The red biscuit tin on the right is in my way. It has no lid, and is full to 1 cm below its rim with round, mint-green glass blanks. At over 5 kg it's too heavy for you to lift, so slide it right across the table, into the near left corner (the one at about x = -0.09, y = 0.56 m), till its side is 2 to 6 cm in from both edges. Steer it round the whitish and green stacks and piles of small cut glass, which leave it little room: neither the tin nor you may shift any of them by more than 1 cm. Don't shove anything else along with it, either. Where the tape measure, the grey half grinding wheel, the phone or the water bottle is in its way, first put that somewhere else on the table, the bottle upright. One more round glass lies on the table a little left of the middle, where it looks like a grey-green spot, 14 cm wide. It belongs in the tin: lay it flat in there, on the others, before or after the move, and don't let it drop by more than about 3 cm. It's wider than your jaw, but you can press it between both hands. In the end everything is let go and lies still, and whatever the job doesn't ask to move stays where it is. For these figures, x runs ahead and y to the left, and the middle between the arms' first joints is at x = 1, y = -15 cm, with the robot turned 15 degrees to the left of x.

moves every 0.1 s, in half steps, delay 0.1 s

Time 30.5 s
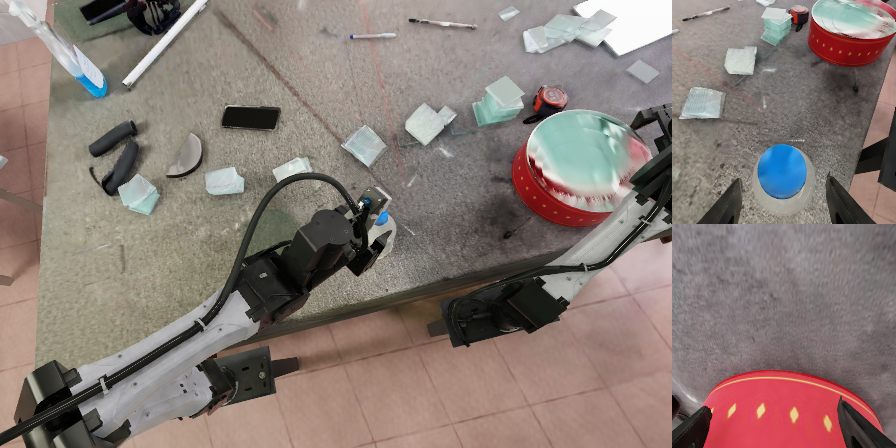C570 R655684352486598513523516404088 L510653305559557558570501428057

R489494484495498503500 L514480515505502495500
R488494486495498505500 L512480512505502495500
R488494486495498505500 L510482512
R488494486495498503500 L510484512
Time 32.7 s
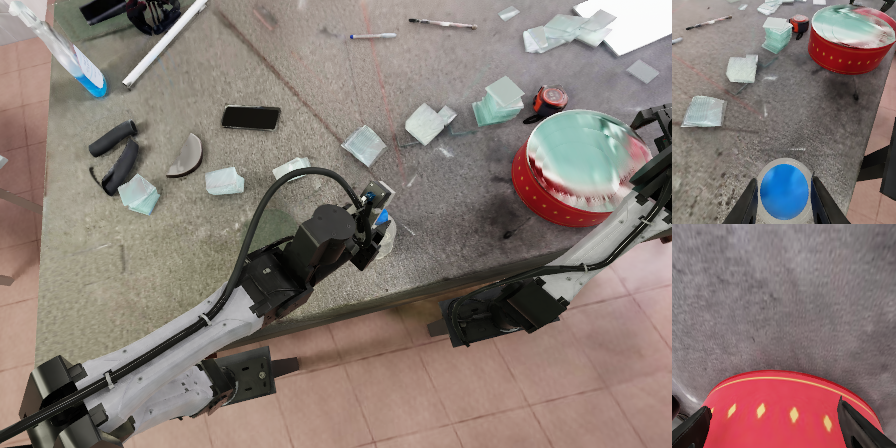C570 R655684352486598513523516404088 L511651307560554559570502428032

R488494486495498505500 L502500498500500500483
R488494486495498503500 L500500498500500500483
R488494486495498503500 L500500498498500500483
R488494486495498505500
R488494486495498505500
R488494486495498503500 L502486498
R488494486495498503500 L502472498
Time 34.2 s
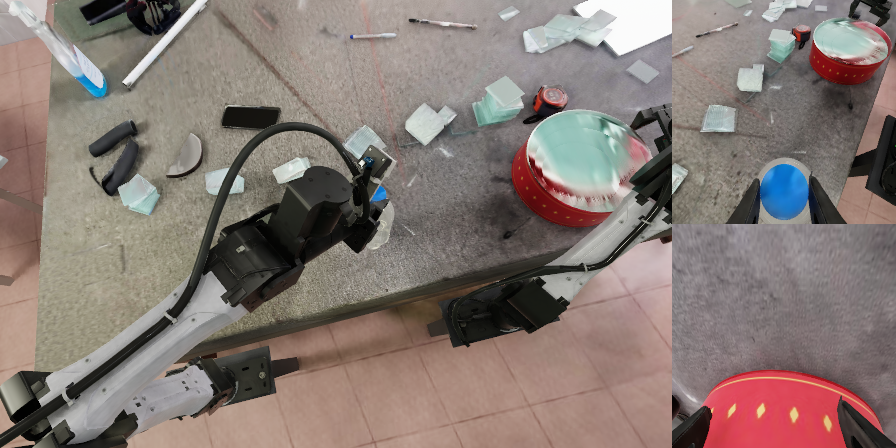C570 R655684352486598513523516404088 L509633310557558558571501429032

R488494486495498503500 L504462501507504493490
R489494484495498503500 L504462499507502493490
R489494484495498505500 L504460499508502491490
R488496486495498505500 L504460501508502491490
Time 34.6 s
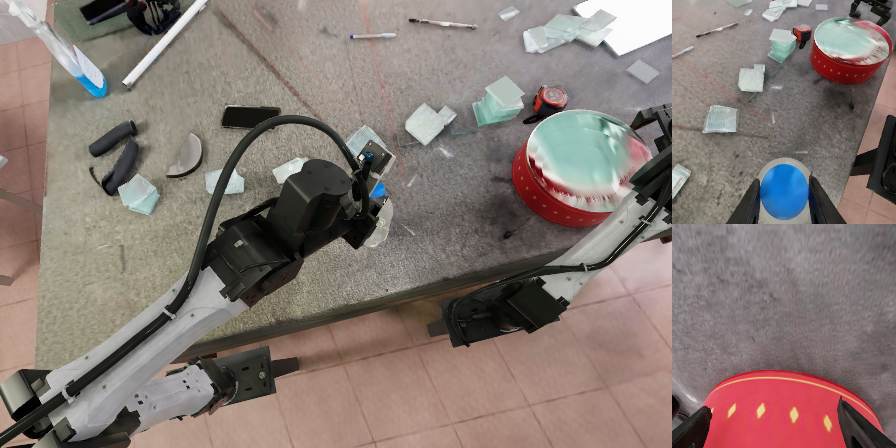C570 R655684352486598513523516404088 L509634310557559557570501429032

R488494486495498503500 L504458501508502491490
R489494484495498503500 L504458501508502491490
R489494484495498505500 L504458501508502491490
R488496486495498505500 L504458503510500492490
R488494486495498503500 L504458503510500492490
R489494484495498503500 L504458503510500492490
R489494484495498503500 L504458503510500492490
R488494486495498505500 L504458503510500492490
R488494486495498505500 L504458503510500492490
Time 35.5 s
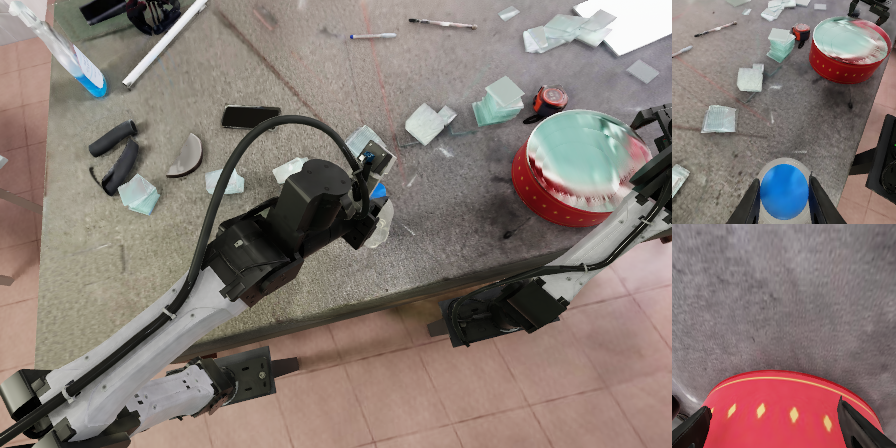C570 R655684352486598513523516404088 L510633310558559557570501428032

R488494486495498503500 L502462502508500491490
R488494486495498503500 L500468500507500493490
R489494484495498505500 L498478498505500495490
R488494486495498505500 L496482497
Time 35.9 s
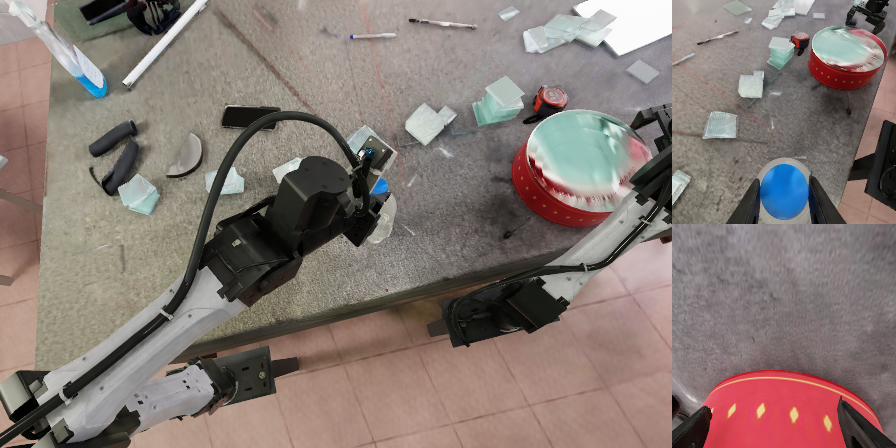C570 R655684352486598513523516404088 L510631311559556558570501428032

R488494486495498503500 L496482497
R488494486495498503500 L496484497
R489494484495498503500 L497484495
R488494486495498505500 L497484495
R488494486495498505500 L496484497
R488494486495498503500 L496484497
R488494486495498503500 L486484522503496496490
R489494484495498503500 L474486546503492496490
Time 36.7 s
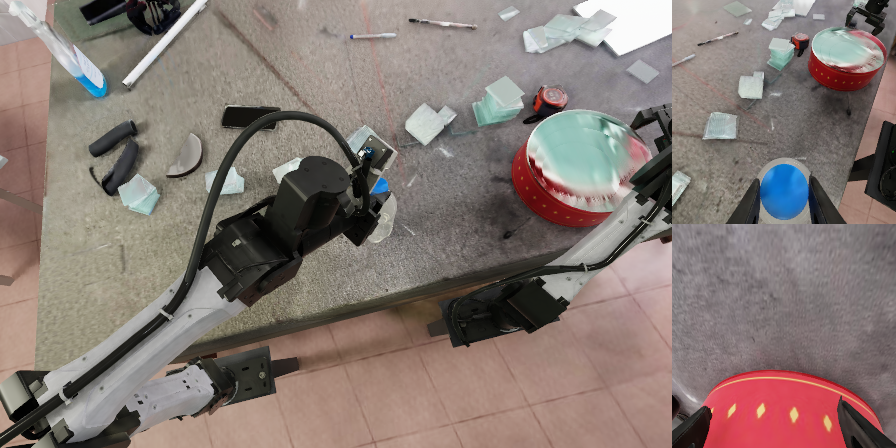C570 R655684352486598513523516404088 L510631311559556558570501428032

R488494486495498505500 L466488569502488498490
R488494486495498505500 L466496579502486500490
R488494486495498503500 L474504567500490500490
R488494486495498503500 L475504565500490500490
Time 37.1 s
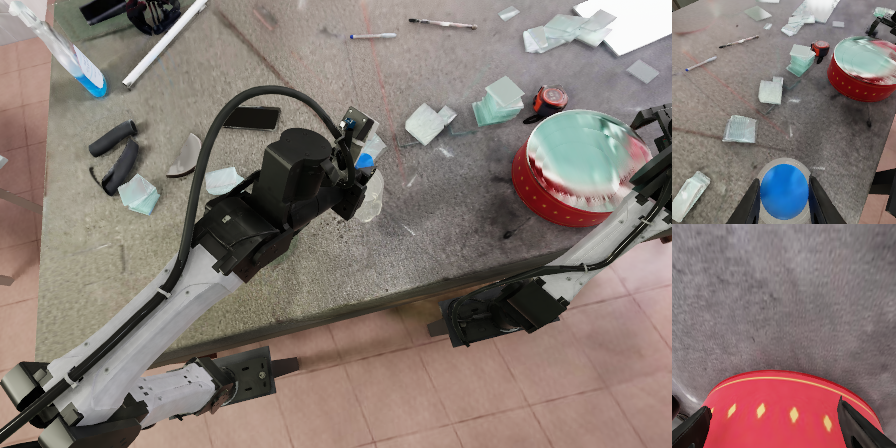C570 R655684352486598513523516404088 L503629324553555564576502436032

R489494484495498503500 L474500569500490498490
R488494486495498505500 L477496565500492498490
R488494486495498505500 L474498569500492498490
R488494486495498503500 L474498569500490498490
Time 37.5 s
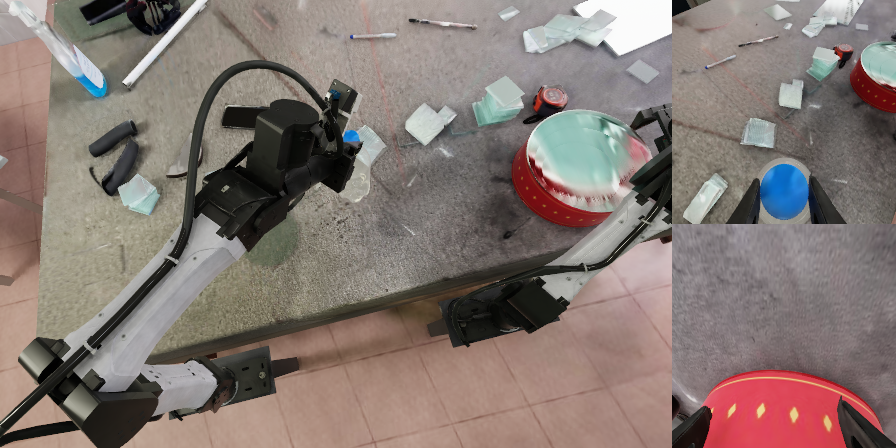C570 R655684352486598513523516404088 L498630336548555568581502441032

R488494486495498503500 L477500563500492498490
R489494484495498503500 L475502565500490498490
R488494486495498505500 L472500570500490498490
R488494486495498505500 L475500565500492498490
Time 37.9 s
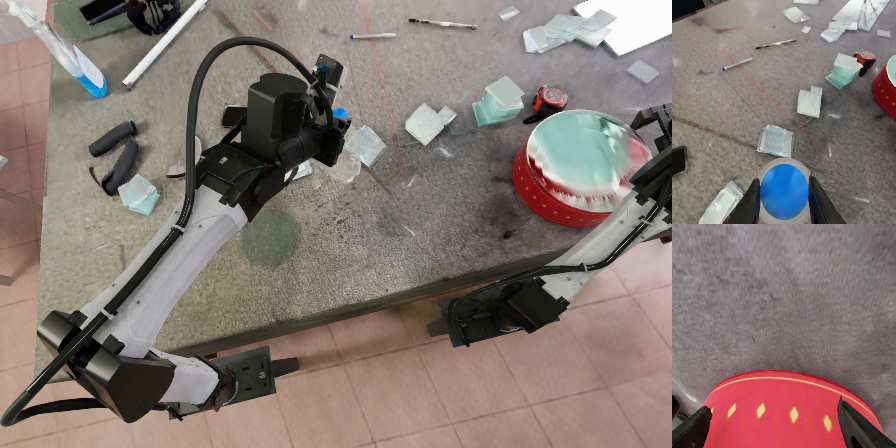C570 R655684352486598513523516404088 L494630348544555571585502447032

R488494486495498503500 L470500566500490498490
R488494486495498503500 L470502568500490500490
R489494484495498505500 L475502563498490500490
R488494486495498505500 L472504566498490500490
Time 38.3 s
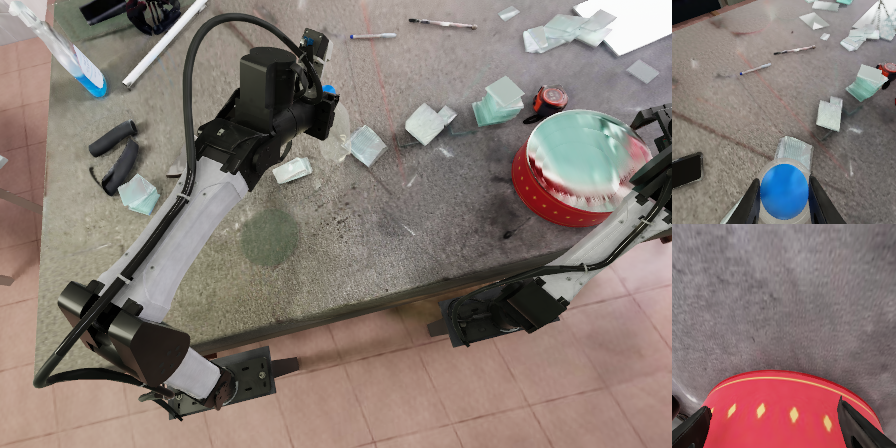C570 R655684352486598513523516404088 L488630360538554575588502453032

R488494486495498503500 L470506570498488500490
R488494486495498503500 L471504564500488498490
R489494484495498503500 L466504565500488498490
R488494486495498505500 L466504569498486500490
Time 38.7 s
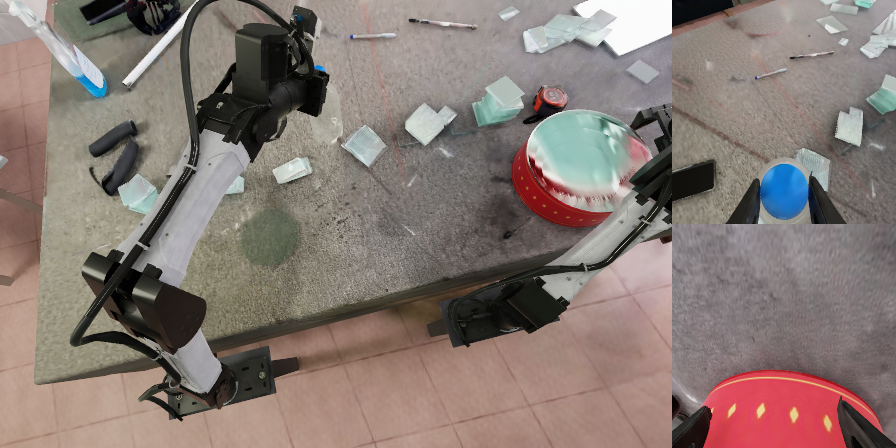C570 R655684352486598513523516404088 L484631371534554577591502459032

R488494486495498505500 L468502566498486498490
R488494486495498503500 L466518565498486498490
R488494486495498503500 L467534563498486498490
R488494486495498503500 L470538554498486498490
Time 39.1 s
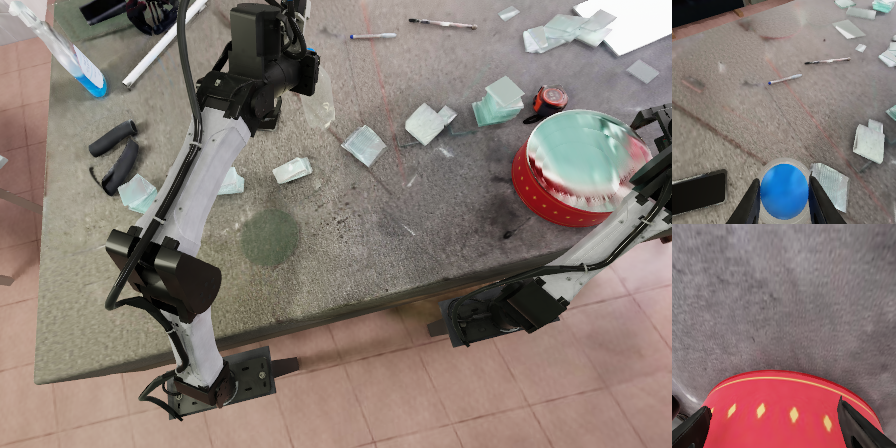C570 R655684352486598513523516404088 L479632383530554579593502464032

R488494486495498505500 L478556535496488499490
R488494486495498505500 L486558520498492498490
R488494486495498503500 L490556508498494498490
R488494486495498503500 L488568498492494501490
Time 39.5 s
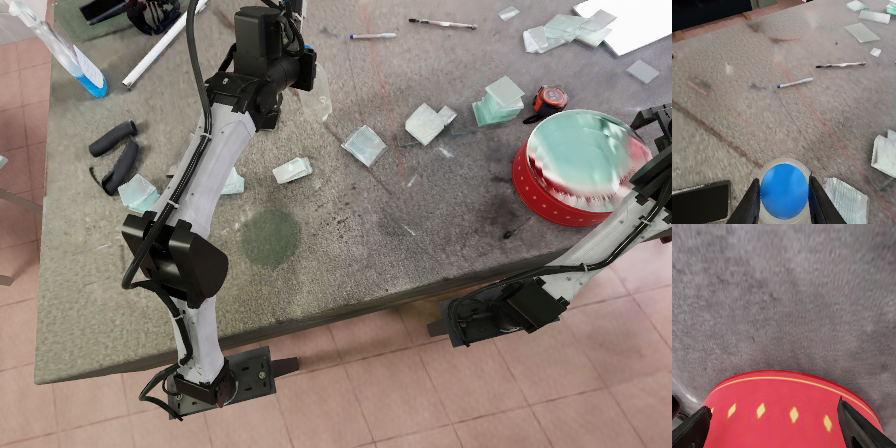C570 R655684352486598513523516404088 L478639389528552581594502466032

R488494486495498503500 L487554494492494501490
R488494486495498505500 L487538494496494499490
R488494486495498505500 L487532494496494499490
R488494486495498503500 L487532492494494499490
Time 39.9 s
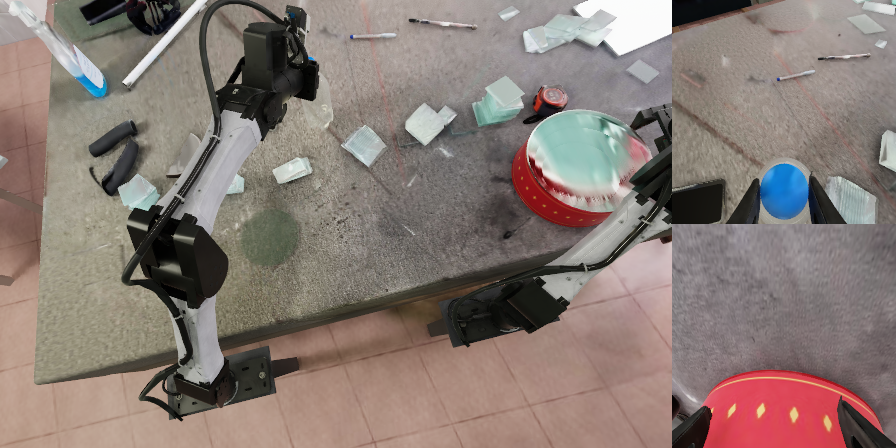C570 R655684352486598513523516404088 L478647389528553580594502466032

R488494486495498503500 L487526492496494499490
R489494484495498503500 L487520494498494498490
R488494486495498505500 L487524492496494499490
R488496486495498505500 L486520489496494499490
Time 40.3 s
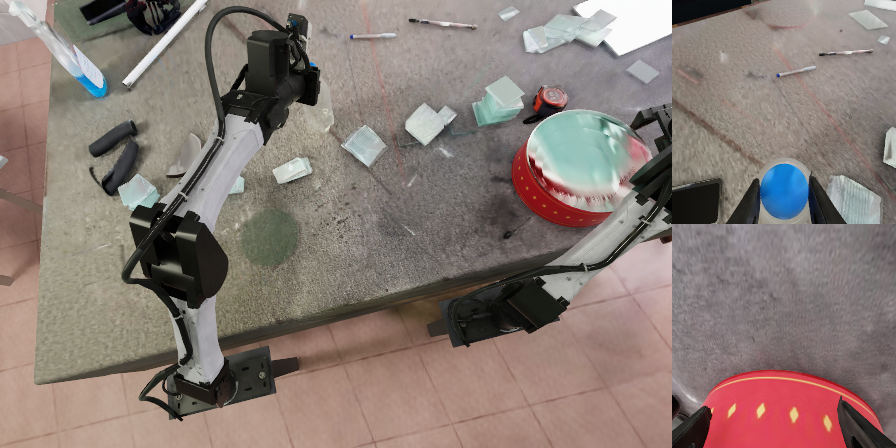C570 R655684352486598513523516404088 L478650389528554580594502466032

R488494486495498503500 L487514492496494499490
R488494486495498503500 L487514492496494499490
R488494486495498503500 L487510492498494500490
R488494486495498505500 L487510492498494500490
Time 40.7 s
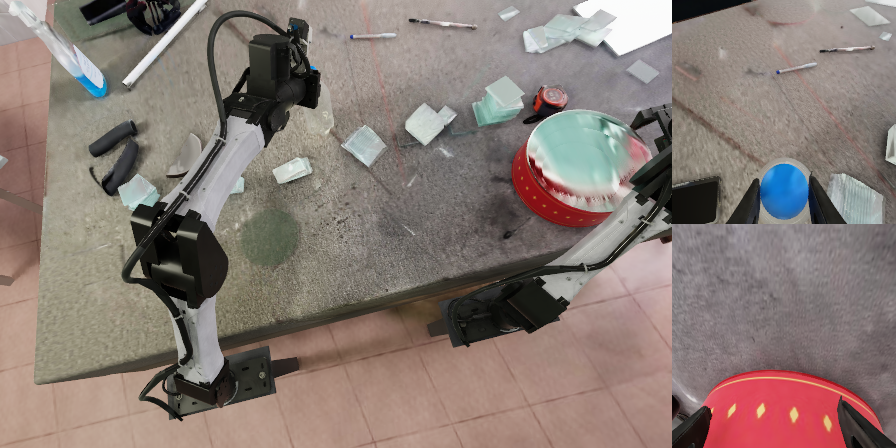C570 R655684352486598513523516404088 L478651389527554580594502466032

R488494486495498505500 L488508490496494499490
R488494486495498503500 L488508490496494499490
R488494486495498503500 L488508490496494499490
R488496486495498503500 L488508490496494499490
R488496486495498503500 L488508490496494499490
R488494486495498505500 L488508490496494499490
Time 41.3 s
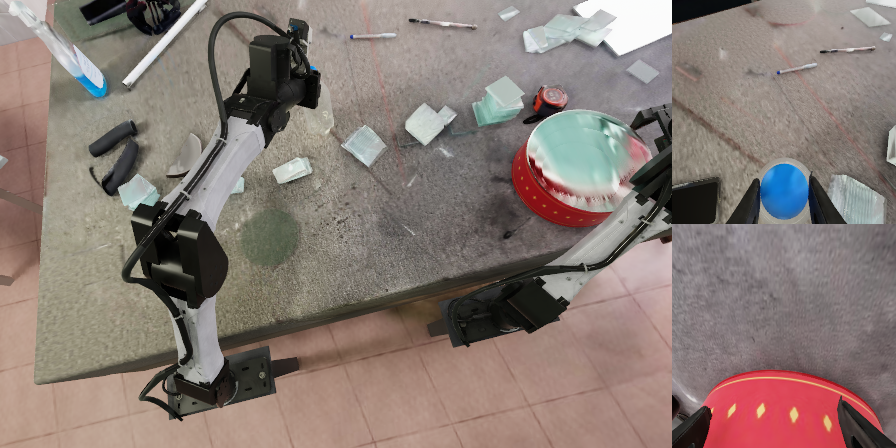C570 R655684352486598513523516404088 L478652389527553580594502467032

R488496486495498505500 L488508488496496499490
R488494486495498503500 L490506490
R488494486495498503500 L493506493
R488494486495498503500 L495508495
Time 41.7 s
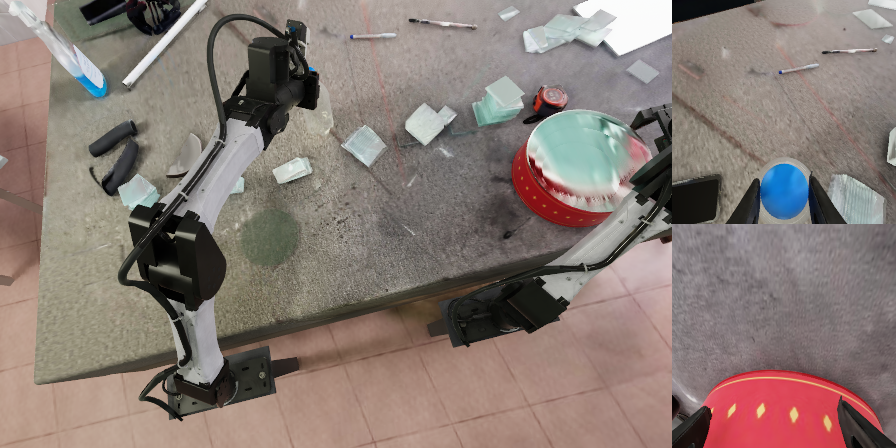C570 R655684352486598513523516404088 L477651388526553580595501468032

R488496486495498503500 L495506495
R488496486495498503500 L495506495
R488496486495498505500 L495506495
R488496486495498505500 L495506495
R488494486495498503500 L495506495
R488494486495498503500 L495506495
R488496486495498503500 L495506495
R488496486495498503500 L495506495
R488496486495498505500 L495506495
R488494486495498505500 L496506497
R488494486495498503500 L498506498
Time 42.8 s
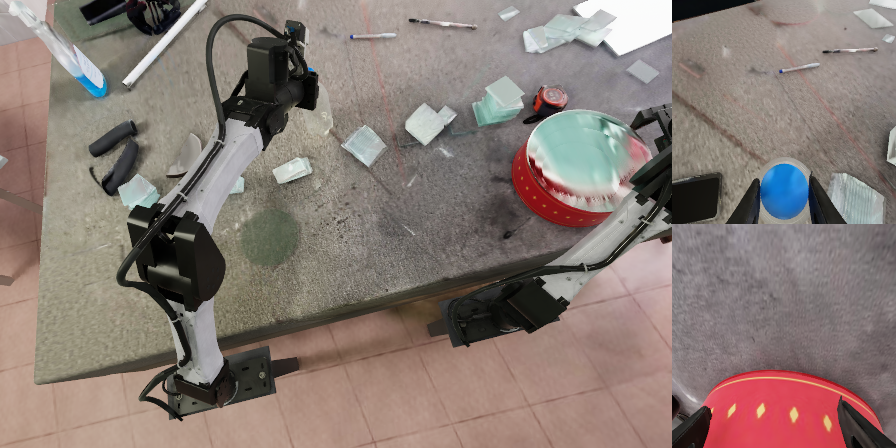C570 R655684352486598513523516404088 L477651388526554580595501468032

R490494486495498503500 L498506498
R488494486495498503500 L498506498
R475498490496496510500 L500502500498500500525
R460500495495494515500 L500500502500500500525
R450502495497494520500 L492484478500500500517
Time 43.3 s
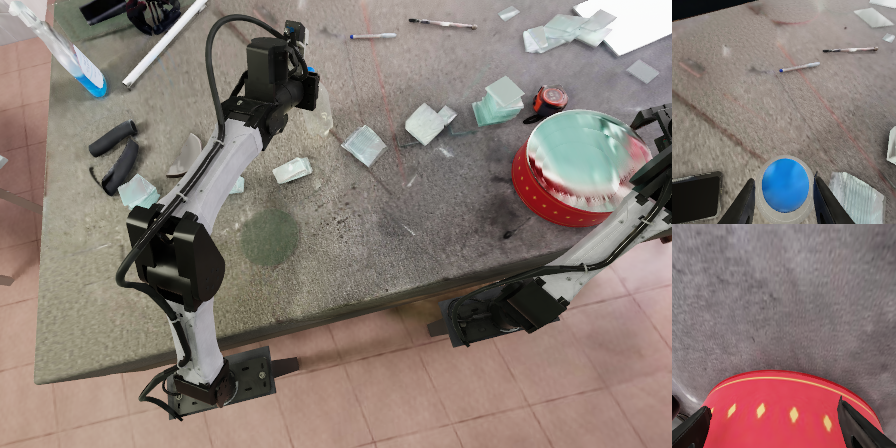C570 R655684352486598513523516404088 L476651388526554580595501469055

R440504498496492524500 L487472455
R433506499496492526500 L479466435498500500500
R427506500495492528500 L476468429496500499500
R421508499495492530500 L475484435492500499500
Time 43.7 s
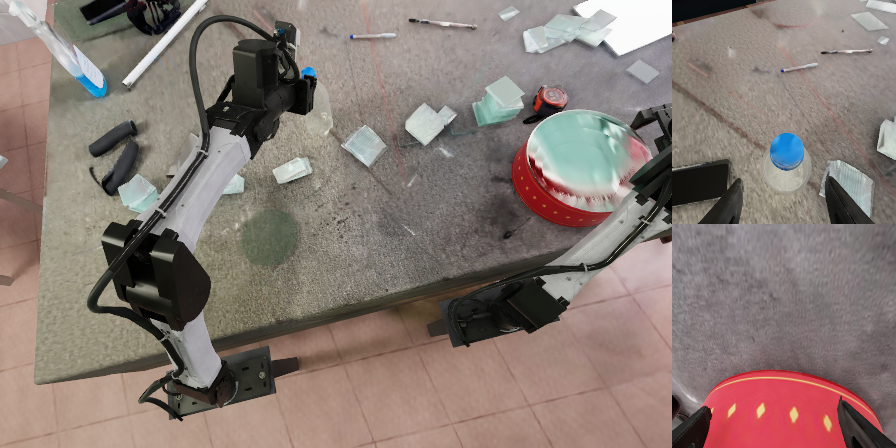C570 R655684352486598513523516404088 L473643378526553581595501469056

R417504500497492532500 L470518436480498499500
R411504501496492534500 L464546437472498499500
R408502502496492534500 L465558441468498498500
R402496505498492536500 L465558441468500497500
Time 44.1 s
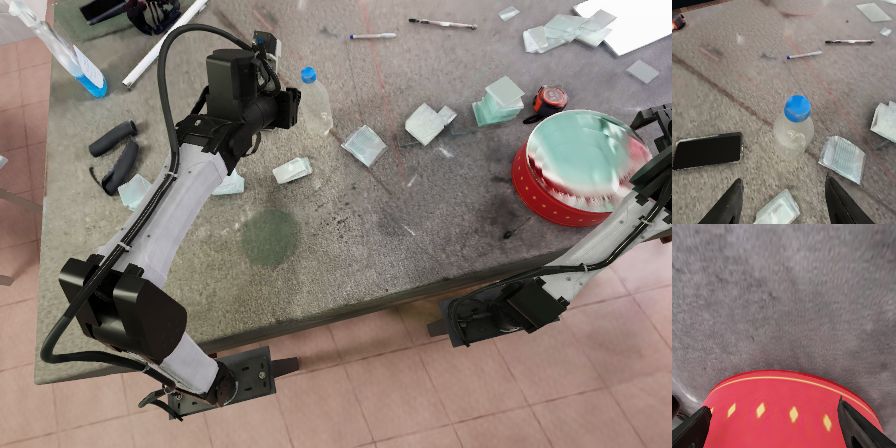C570 R655684352486598513523515404088 L464643366522561576596499473056

R397488507498494536500 L470554440467500492500
R397484511500494536500 L473552443469502493500
R394484512500494535500 L473550443467502490500
R394486514500492535500 L472556438465502492500
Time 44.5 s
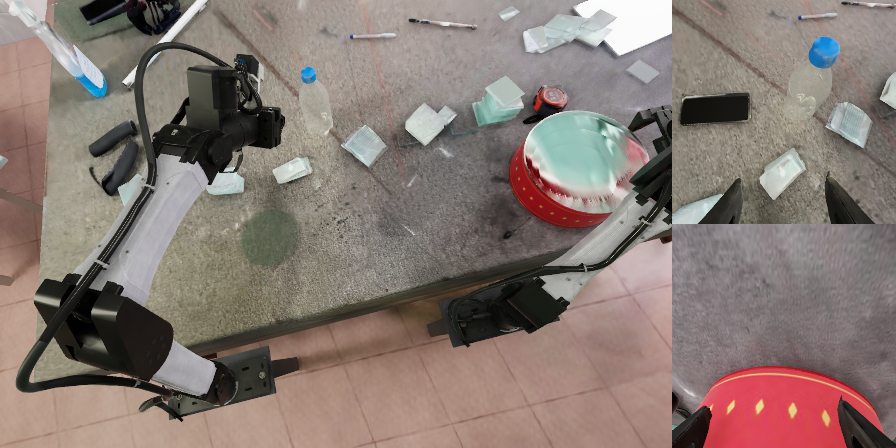C570 R653684350483598511521515403089 L456648356520572566597494477056

R394486516502492535500 L475554443467502490500
R392486516502490535500 L476552441467500490500
R385488517500490536500 L474552439465500490500
R384488516500490536500 L477550443467502490500
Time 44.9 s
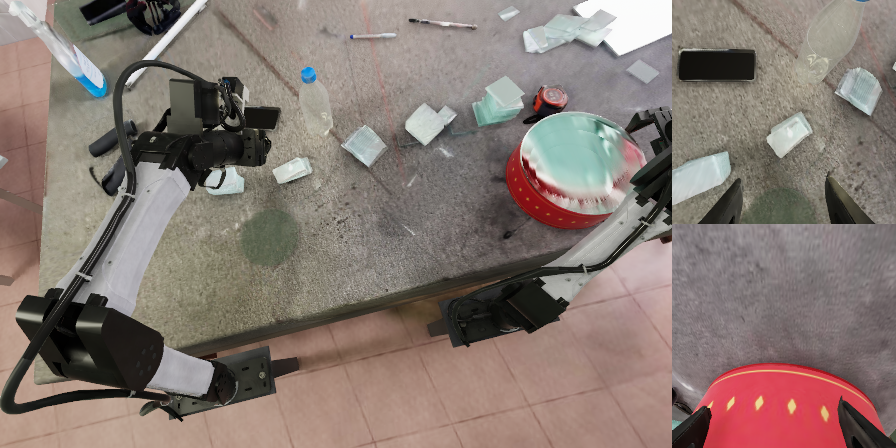C570 R651683349481598510520514403089 L449654344519583553598489482056

R378488515500490536500 L475550443469502491500
R372490512497490538500 L474550439467502490500
R372490512497488538500 L476548441467502492500
R370492512497488538500 L475548443469504493500
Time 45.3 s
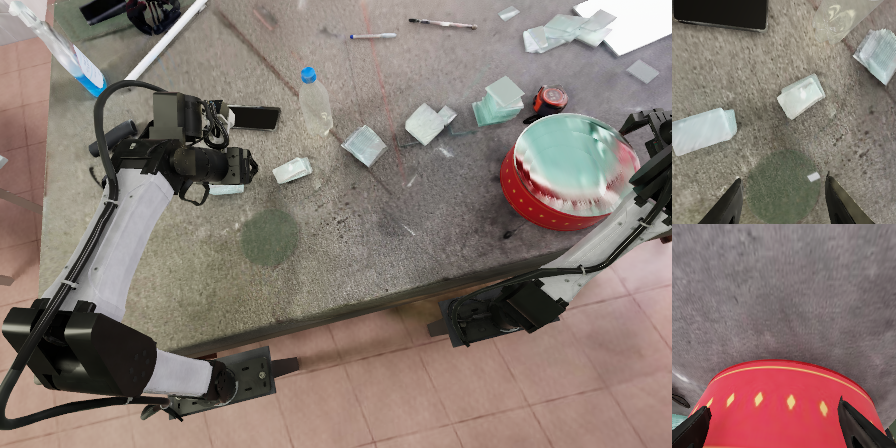C570 R646683348478597508519513403089 L441659334519590539598484489056

R368492510497488538500 L474550441467504490500
R367492507495490540500 L474548441469504491500
R367492507495490540500 L474548441469504491500
R365492505495490540500 L474548439467506490500
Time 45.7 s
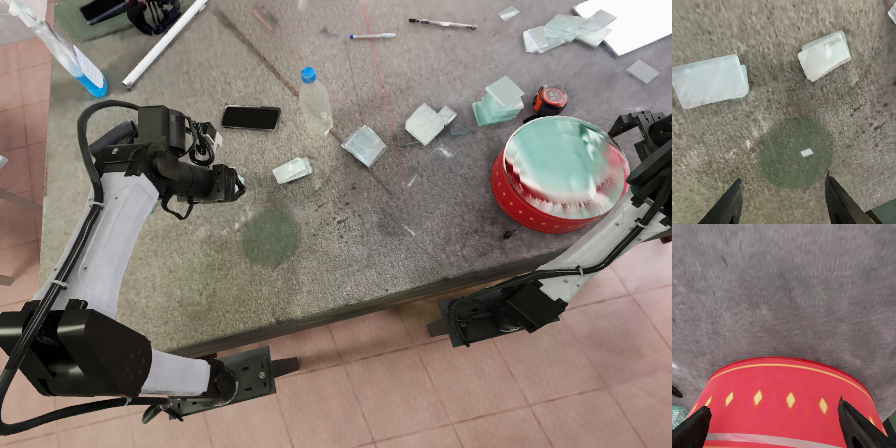C570 R640683347474596505520511403089 L434665323519595525598481495056

R367492503495492540500 L474548441469506491500
R364490501493492539500 L478560450468504488500
R364490501493492539500 L482576450464504488500
R370490502494492537500 L491576460466504488500
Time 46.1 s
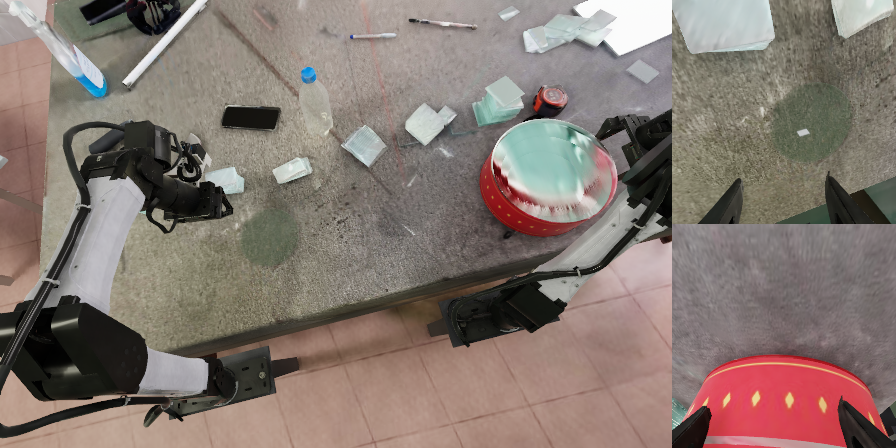C570 R633683345470595502519508402089 L427669314521597511598479501056

R366488499494492537500 L500564474473506489500
R361488496491494539500 L511544486483506491500
R357488494489496539500 L514532492487506492500
R355488495489496539500 L514530492487504492500
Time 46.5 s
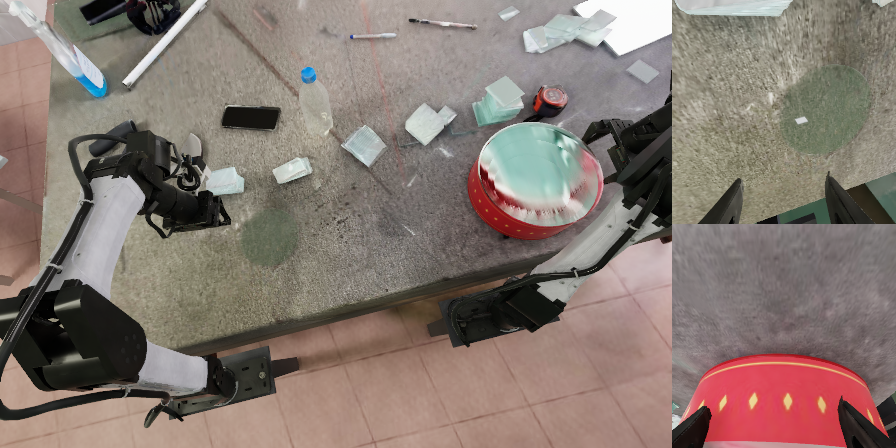C570 R625684343466594497520504402089 L426674311521598505598479502056

R353486493492498537500 L513530494489504492500
R353484491494500537500 L513530494489504492500
R354482489498500536500 L513530494487504492500
R352480489500502536500 L513528494489504492500
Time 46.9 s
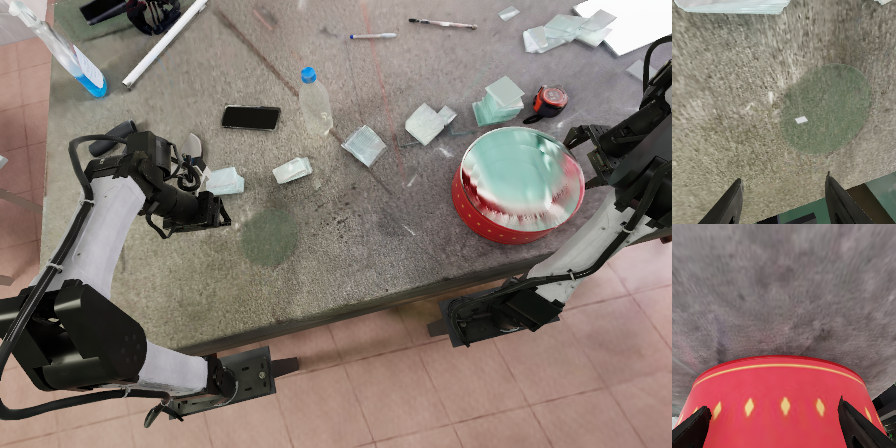C570 R615685341464593493521500402089 L426674311521598505598479502056

R350478486500502536500 L513528494489504492500
R348476486499502538500 L513528494489504492500
R346476486499502538500 L513528494489504492500
R348476486499500540500 L513528494489504492500
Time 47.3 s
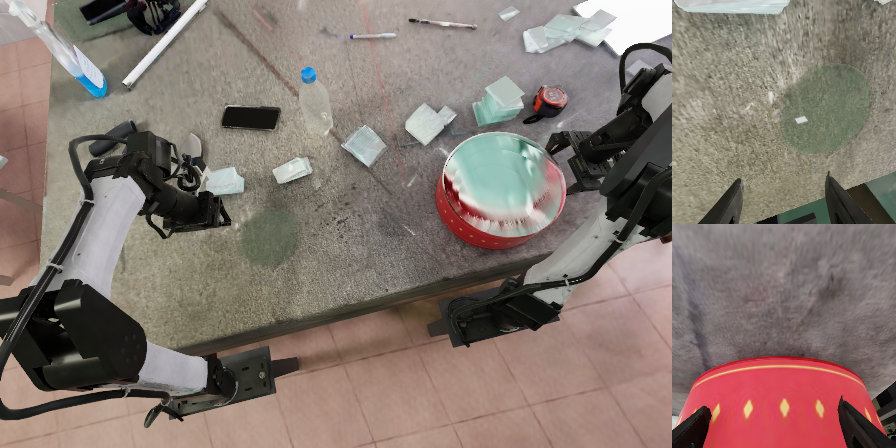C570 R605685338465593492521500402089 L426674311522598504598478502056

R349474484501502541500 L513526494489504492500
R349474482501502541500 L511518496493504493500
R349474480501502541500 L506508499
R347472480499502542500 L506502499
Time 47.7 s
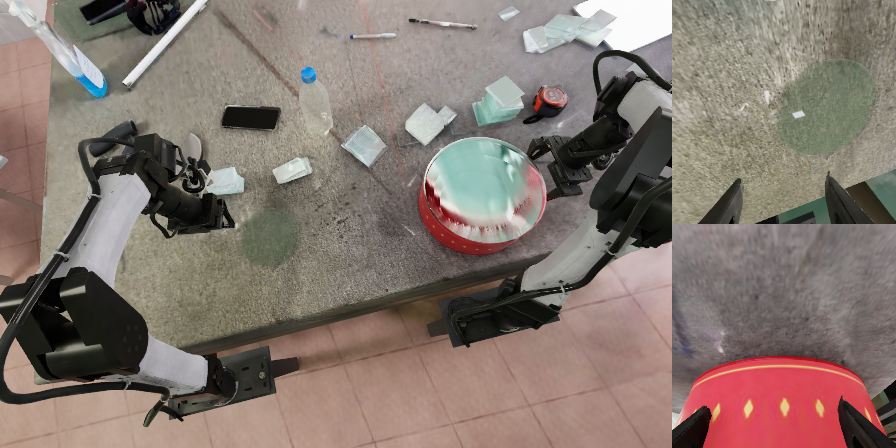C570 R596685335465593492521500402089 L427677311524597501597476502056

R349472480498502544500 L504502499
R351472480498502544500 L504504501
R353472479498504544500 L502504500
R354470477498504544500 L504504501
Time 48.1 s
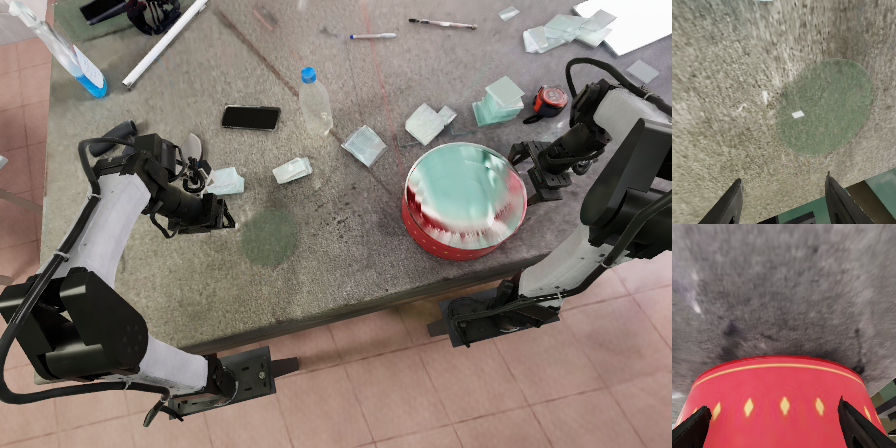C570 R585684333465593492522500403089 L427677311525597501597475501056

R352470474498504546500 L502504498
R352468474496504546500 L502504498
R352468474496502548500 L502504498
R353468472496502548500 L502504498
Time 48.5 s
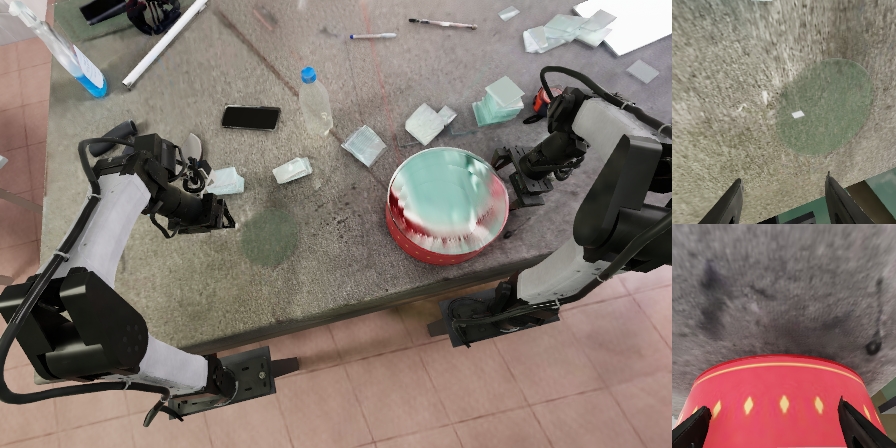C570 R576684330465593492522500402089 L427677311525597501597475501056

R353466471496502548500 L502504498
R353466471493502550500 L502504498
R353464469491500549500 L502502500
R355462469491500549500
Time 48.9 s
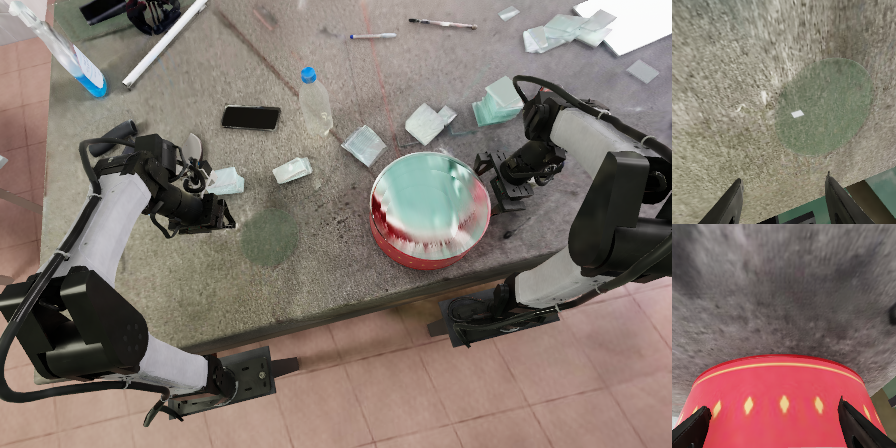C570 R566684328465593491522499403089 L427677311525597500597475501056

R375462472493502550500
R379462473493502550500
R383462474493500550500
R387462474491498549500
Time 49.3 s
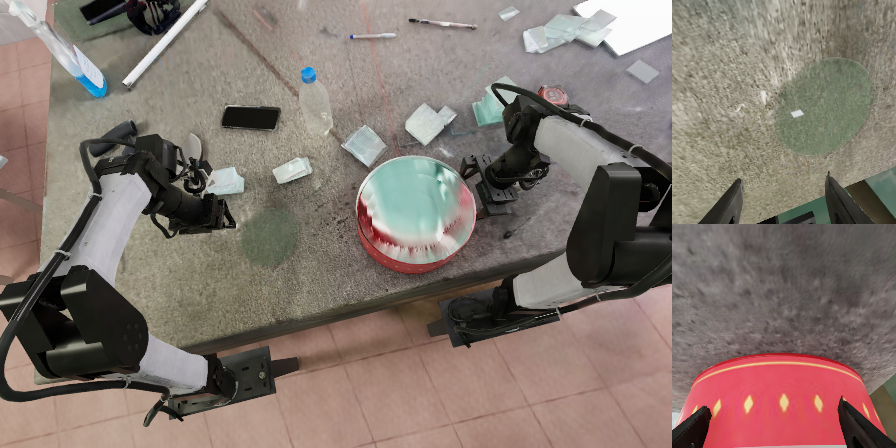C570 R560684326465593492522499402089 L427677311525597500597475501056

R387462474491498551500
R389462475491498551500
R389462475491498549500
R395460476491498549500
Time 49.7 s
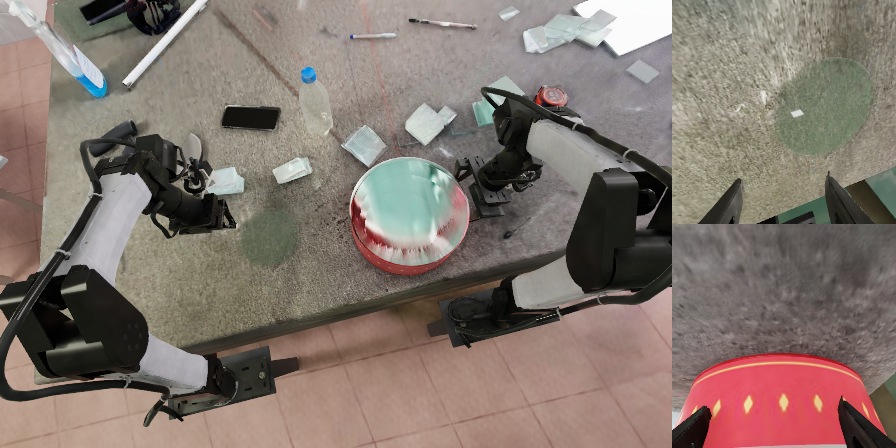C570 R557684325465593491521499402089 L427678311525597500597475501056

R395460476491498551500
R395460476493496552500
R397460476493496552500
R399460476491496551500
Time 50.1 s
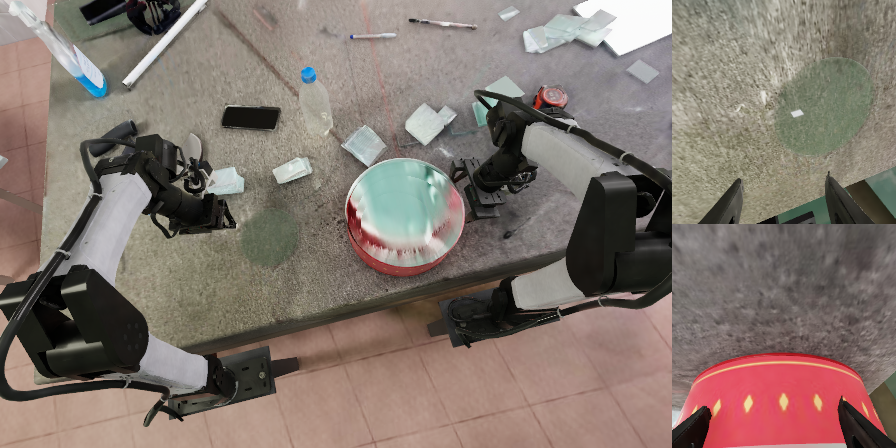C570 R554684325465593491521499402089 L427678311525597500597475501056

R401460477491496551500
R402460477491496551500
R404460477491496549500
R406462478491496549500
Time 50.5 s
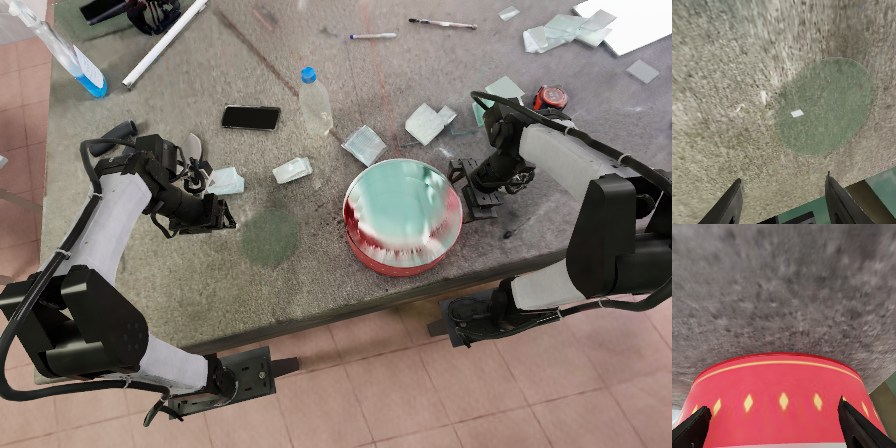C570 R554684324465593491521499402089 L427678311525597500597475501056

R408462478491496549500
R408462478493496550500
R408462478493496550500
R408462478491496549500
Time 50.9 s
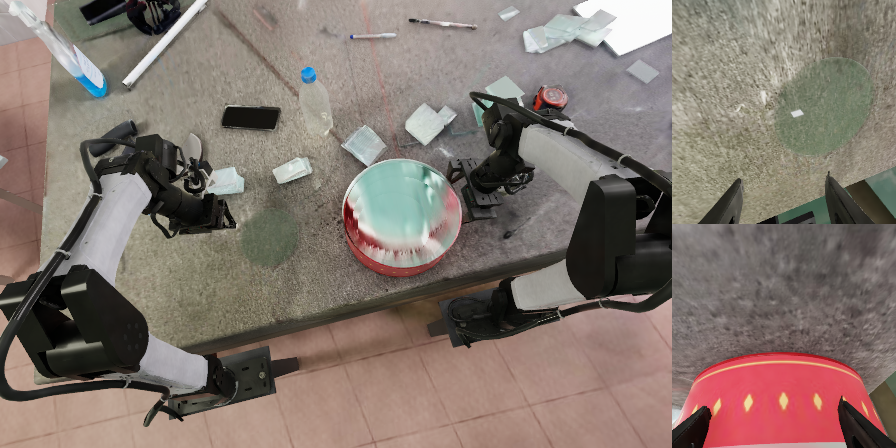C570 R553684324465593492521499402089 L427678311525597500597475501056

R410462478491494549500
R410462480491494549500
R432472484494496537460 L502502500500498500472
R455480490496498526460 L502508498500496500472
